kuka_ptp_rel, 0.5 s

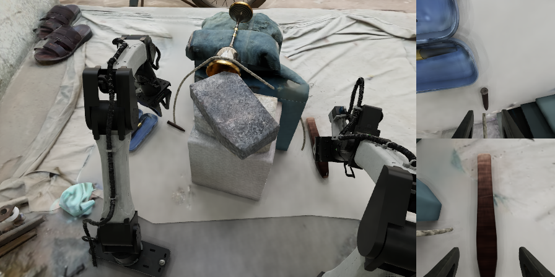R joints -1 98 60 -19 -9 -14, 417 -213 75, 53 15 -84, 27 -96 0, 68. L joints 16 132 114 -75 13 -56, 428 307 61, 0 -24 -97, 95 -31 7, 32. Camera -116 -17 782, 54 17 -82, 29 -96 -1

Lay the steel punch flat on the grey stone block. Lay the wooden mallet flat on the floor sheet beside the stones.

R: PTP_REL {A1 -0.12, A2 -0.05, A3 0.24, A4 -0.43, A5 -0.19, A6 -0.27}
R: GRIP(67.3)
L: PTP_REL {A1 0.07, A2 -0.15, A3 -0.13, A4 -0.14, A5 0.13, A6 0.30}
L: GRIP(30.2)
